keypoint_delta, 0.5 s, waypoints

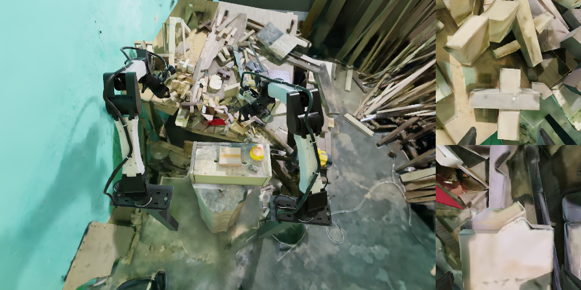R 156 930 629, -37 93 3, 76 29 58, 91. L -241 889 738, 33 91 24, 64 -2 -77, 50. Camera 1020, 2 89 46, 100 -2 0

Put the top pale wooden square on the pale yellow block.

R497504504495499499499499509 L500500500498500504503500497
